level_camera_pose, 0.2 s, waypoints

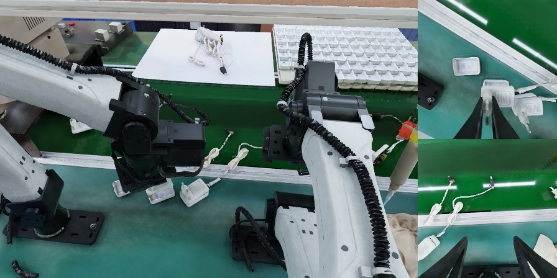R 161 436 368, 7 87 49, 99 0 -15, 74. L -138 483 335, -15 94 30, 91 1 42, 13. Camera 554, -1 73 69, 100 2 0
R540609342507587549599500485074 L465621334485594530591501542013

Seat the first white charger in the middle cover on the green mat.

L466622334485594531591501541000
